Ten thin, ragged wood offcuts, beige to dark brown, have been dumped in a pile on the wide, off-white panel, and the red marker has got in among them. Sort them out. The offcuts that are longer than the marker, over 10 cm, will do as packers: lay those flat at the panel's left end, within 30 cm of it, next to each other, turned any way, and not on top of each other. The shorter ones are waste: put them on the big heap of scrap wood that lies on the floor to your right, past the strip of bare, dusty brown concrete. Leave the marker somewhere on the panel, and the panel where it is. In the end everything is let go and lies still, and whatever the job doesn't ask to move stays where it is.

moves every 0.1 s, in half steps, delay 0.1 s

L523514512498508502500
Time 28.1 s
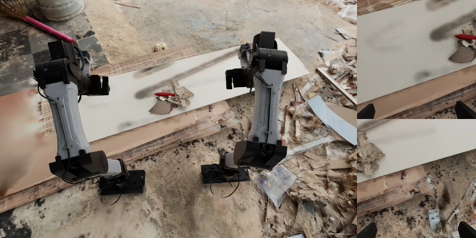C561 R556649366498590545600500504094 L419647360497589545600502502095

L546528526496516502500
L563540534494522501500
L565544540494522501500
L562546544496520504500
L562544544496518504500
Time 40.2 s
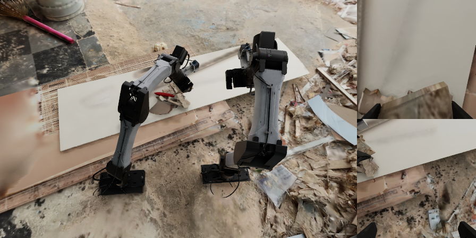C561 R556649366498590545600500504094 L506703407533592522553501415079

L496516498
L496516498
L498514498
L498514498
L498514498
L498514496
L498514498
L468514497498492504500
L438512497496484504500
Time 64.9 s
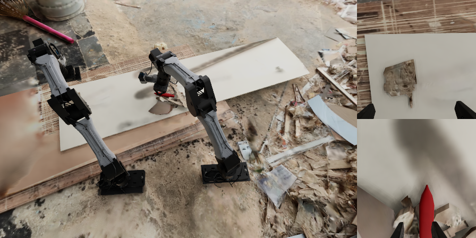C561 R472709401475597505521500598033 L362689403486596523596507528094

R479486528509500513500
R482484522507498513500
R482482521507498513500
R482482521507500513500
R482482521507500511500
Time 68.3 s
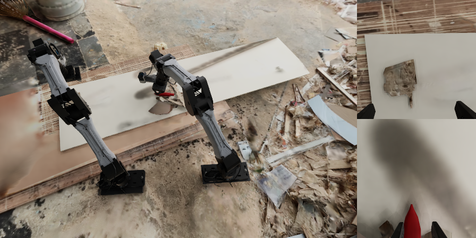C561 R468716407470595507520499598033 L362689403486596523596507528094

R507522493497500494500
R507522493497502494500
R509522493497502494500
R509520493496502496500
R508520495496502496500
R509520493496500496500
R509520493497500494500
R508520495496502496500
R508520495496502496500
R509520493496502496500
R507520493497500494500
R509520493496500496500
R508510495496502496500
R509498493496502496500
R507498493497502494500
R507498495496500496500
R506498497
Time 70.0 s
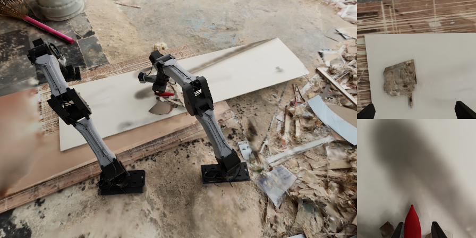C561 R468716407469595507520499598033 L362689403486596523596507528094

R506498497
R506498497
R506498497
R506498497
R506498497
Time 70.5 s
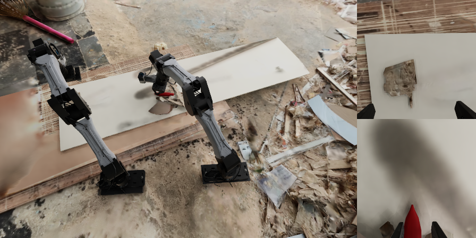C561 R468716407470595506520500598033 L362689403486596523596507528094

R504498496
hold
hold
hold
R500496504
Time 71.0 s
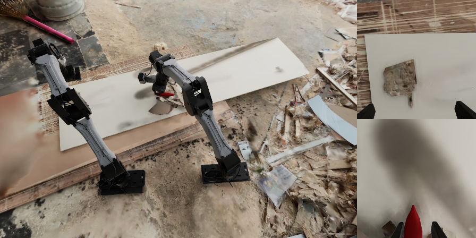C561 R468716406470595505520501598033 L362689403486596523596507528094

R497496510
R495500510
R495504510
R495510510
R495514510
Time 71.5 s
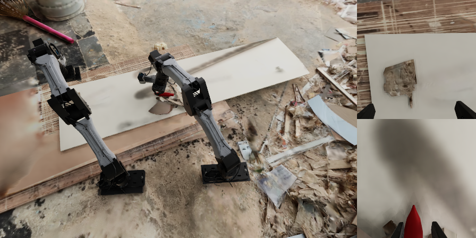C561 R468717406472596503520502598033 L362689403486596523596507528094

R495514510
R497514508
R497514508
R497514508
R497514508
R497514508
R497514508
R497514508
R497514508
R497514508
R497514508
R497514508
R497514508
R495502506504500500493
R493490505504500500493
R493490507504502500495
R493490513506502503500
R493492513506502503500
R493492513508502503500
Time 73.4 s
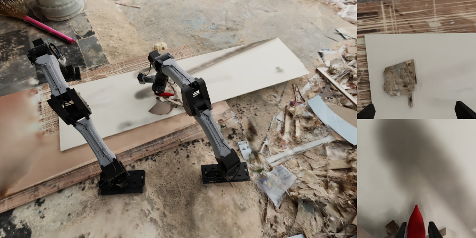C561 R468717405472596502519503598026 L362689403486596523596507528094

R493492511508502503500
R495492514508502505500
R497492512506502503500
R497492510506502503500
R495492510
R495492510
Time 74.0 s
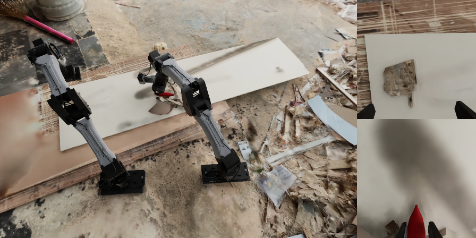C561 R468717405472596503520503598026 L362689403486596523596507528094

R495492510
R495492510
R497492510
R497494508
R498494502
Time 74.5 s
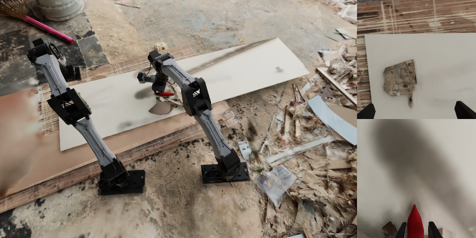C561 R468716406472596505520501598026 L362689403486596523596507528094

R498494500
R498494500
R498496498
R500496498
R500496496
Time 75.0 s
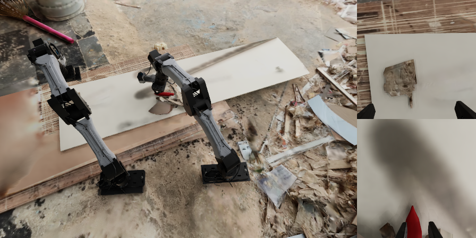C561 R468716407472596506521500598026 L362689403486596523596507528094

R501496494
R501496494
R501496494
R500496496
R500502496
R500508496
R500510496
R500516496
R502520496
R502520496
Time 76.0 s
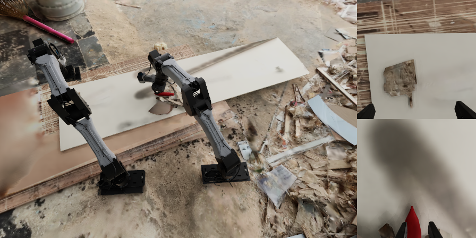C561 R468716407472596506521500598026 L362689403486596523596507528094

R502520496
R500520496
R500520496
R500518496
R502518496
R502518496
R502518496
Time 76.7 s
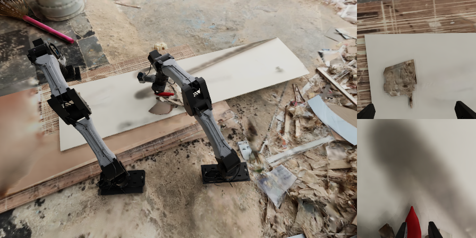C561 R468716407471596507521499598026 L362689403486596523596507528094

R500518496
R500518496
R500518496
R502518496
R502518496
R500506496
R500496496
R500496496496500498514
R500496498496500500514
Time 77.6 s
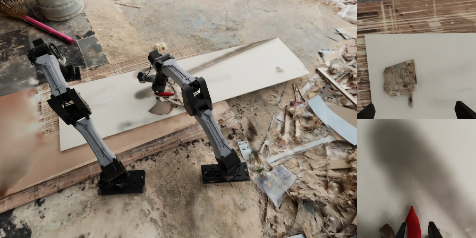C561 R468716407471596507521499598029 L362689403486596523596507528094

R500496498498500500508
R500496498
R498496498
R500496496
R500502498
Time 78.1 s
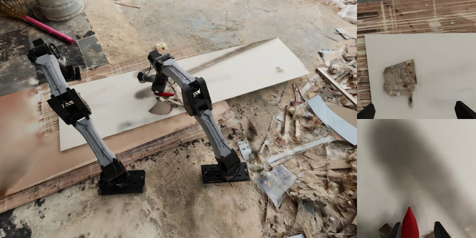C561 R468716407472596507521499598039 L362689403486596523596507528094

R498508498
R498514500
R498518498
R500522498
R500524496
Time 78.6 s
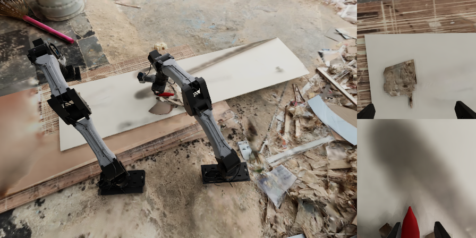C561 R468716407472596507521499598039 L362689403486596523596507528094

R502524498
R500524498
R500522498
R500522496
R500522496
R500522498
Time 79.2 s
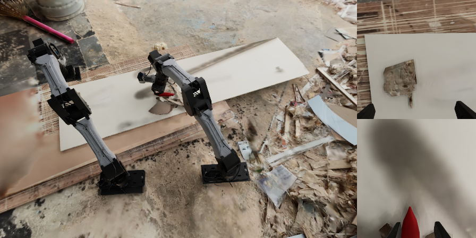C561 R468717407471596507521499598039 L362689403486596523596507528094

R500522498
R502522498
R502522498
R502522498
R500522496
R500522496
R500522498
R502496498
R502470498
R502470498
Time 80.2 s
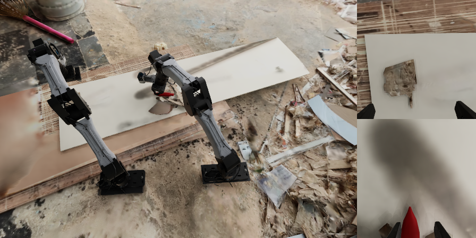C561 R468716407471596506521500598039 L362689403486596523596507528094

R500474500
R502482498498500500513
R500486498500500500513
R498486502500500500507
R498486502
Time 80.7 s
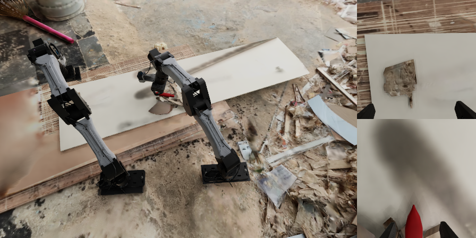C561 R468715407472596505521501598052 L362689403486596523596507528094

R498488504
R500494500
R500504500
R500510502
R500516500
R500516500
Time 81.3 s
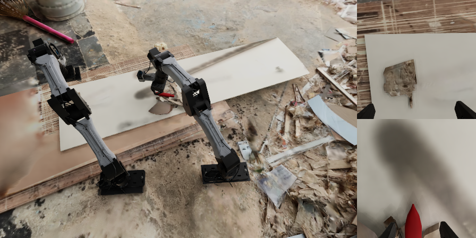C561 R468714407472596505521501598052 L362689403486596523596507528094

R498516502
R495512506
R495512506
R495504506506500503500
R495496508506500505500
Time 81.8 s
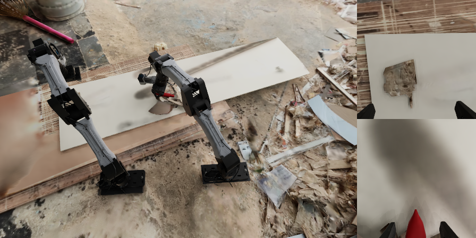C561 R469719406474596503521503598052 L362689403486596523596507528094

R495490508506500505500
R497482508506500505500
R495482506506500505500
R495482506506500505500
R496480504506500503500
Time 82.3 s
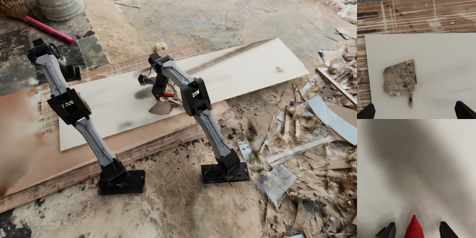C561 R468721406473596503521503598052 L362689403486596523596507528094

R495476506
R497478506
R499482506
R500486504
R500492502
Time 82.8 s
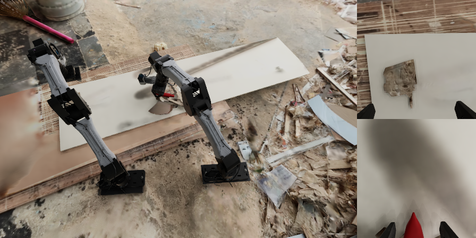C561 R468719406472596505521501598052 L362689403486596523596507528094

hold
hold
R500504500
R500504500
R500504500
R500504500
R500504500
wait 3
R500502500498500500493
R500500500498500500493
R500506500498500500495
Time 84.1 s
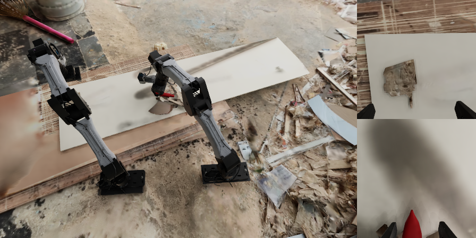C561 R468717407472596506521500598049 L362689403486596523596507528094

R500518496
R503526492
R503530492
R503530492
R503526494
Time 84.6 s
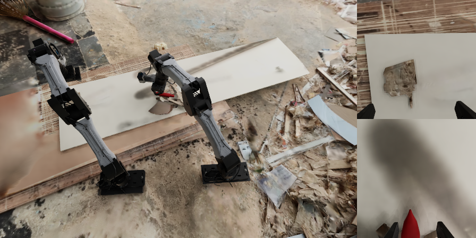C561 R468717407472596507521499598045 L362689403486596523596507528094

R500522496
R501522494
R501522494
R503522494
R502518496
R502514496
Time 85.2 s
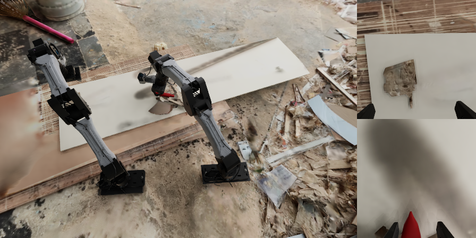C561 R468718407472596506521500598045 L362689403486596523596507528094

R500512496
R500512496
R500508498
R500506498
R498506498
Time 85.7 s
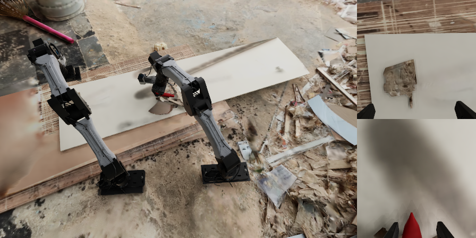C561 R468719407472596506521500598045 L362689403486596523596507528094

R498506498
R500504498
R500502500
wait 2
R498498500500498502495
R498498500500498502495
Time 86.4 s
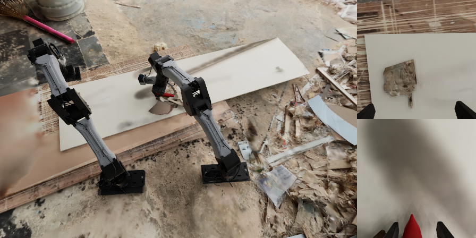C561 R468720407472596505521501598044 L362689403486596523596507528094

R498498500500500502492
R498498500500498500492
R500498500500500500492
R500498502502500500492
R500496502502500500492
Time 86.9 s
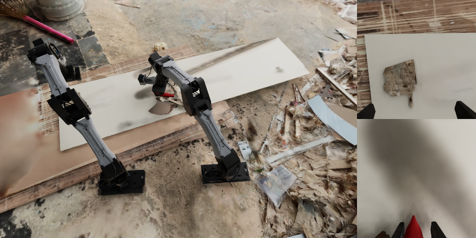C561 R468720407472596505521501598032 L362689403486596523596507528094

R500496502502500500492
R500496500502500500492
R500496502502500500492
R500496500502500500492
R502496502502500500495
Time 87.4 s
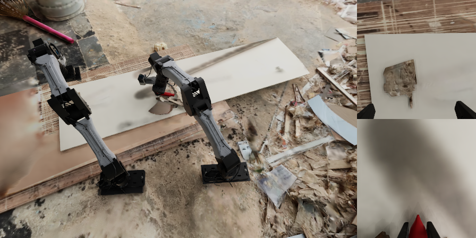C561 R468720407472596505521501598022 L362689403486596523596507528094

R502496500500500500506
R506474501504500502500
R508450499508500505500
R514414497510500505500
R520380500511500507500
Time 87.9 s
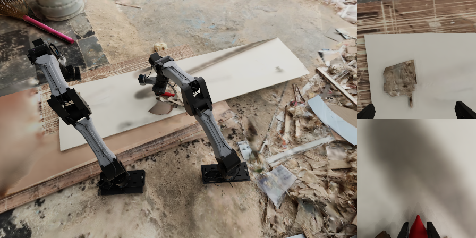C561 R468719406472596505520501598022 L362689403486596523596507528094

R516388505511500507500
R512412505509502507500
R506442503506500505500
R504462500
R502466498
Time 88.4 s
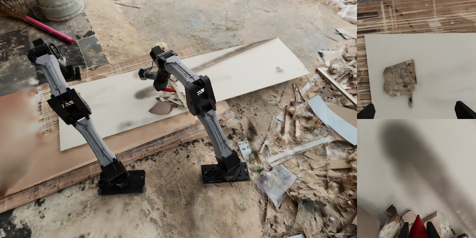C561 R470709406470595509521498598022 L362689403486596523596507528094

R502466502
R500468504
R500472504
R500478502
R500486500
